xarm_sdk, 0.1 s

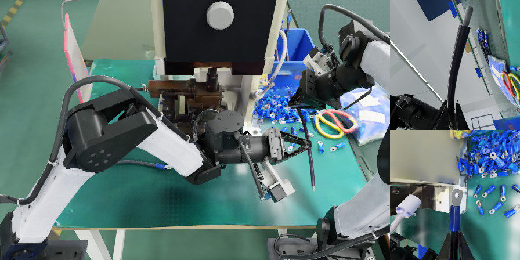R 315 -269 172, 35 45 -82, 2 -88 -47, 8. L 197 -269 160, 5 -100 5, 44 -2 -90, 6. Camera -252 -15 708, 67 -2 -74, -2 -100 2
right.set_servo_cartesian([315.2, -269.2, 171.7, -150.5, -18.6, -8.7])
right.set_gripper_position(72)
left.set_servo_cartesian([196.6, -269.4, 159.9, -87.0, 26.0, -175.8])
left.set_gripper_position(60)

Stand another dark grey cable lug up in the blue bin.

right.set_servo_cartesian([315.2, -269.2, 171.3, -150.4, -18.5, -8.8])
right.set_gripper_position(0)
left.set_servo_cartesian([196.6, -269.4, 159.6, -87.0, 26.0, -175.9])
left.set_gripper_position(0)
